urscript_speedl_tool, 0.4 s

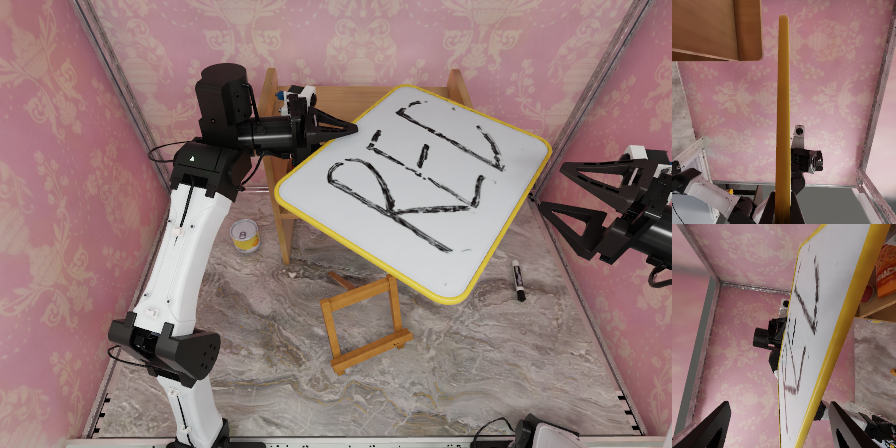R 270 332 322, -79 3 61, 10 99 9, 72. L 20 357 472, 99 4 13, 4 -100 0, 9. Camera 882, 0 77 63, 100 0 0

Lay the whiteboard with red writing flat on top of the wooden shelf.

speedl(in_tool([-0.022, -0.002, 0.009, 0.00, -0.05, 0.08]), a=5) # right
rq_move(61) # right
speedl(in_tool([0.016, -0.001, 0.001, -0.01, 0.03, -0.05]), a=5) # left
rq_move(255) # left
